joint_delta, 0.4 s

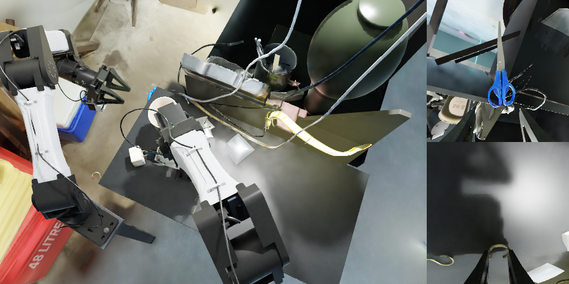R joints 56 124 89 -56 6 -52, 238 61 19, 9 -7 -99, 95 31 6, 25. L joints 42 157 107 -90 54 -56, 338 383 -26, 21 -90 -38, 87 35 -35, 55. Camera 65 -83 807, 31 18 -93, 50 -87 0

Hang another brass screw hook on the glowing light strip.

R411209219715477343496 L500500500500500500501
